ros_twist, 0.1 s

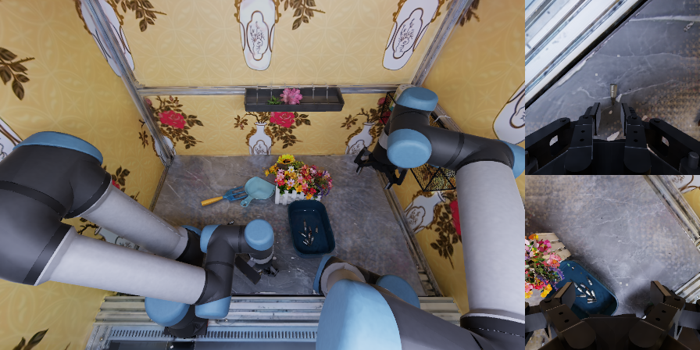R 329 -310 317, -1 -1 -100, -67 -74 1, 85. L 127 55 64, 0 0 -100, 65 76 0, 25. Camera -120 36 880, 64 2 -77, 1 -100 -2

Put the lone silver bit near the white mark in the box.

right_twist: {linear: {x: 0.000, y: 0.000, z: 0.000}, angular: {x: 0.00, y: 0.00, z: 0.00}}
right_gripper: {position: 0.085}
left_twist: {linear: {x: 0.003, y: -0.003, z: 0.004}, angular: {x: 0.00, y: 0.00, z: 0.00}}
left_gripper: {position: 0.025}
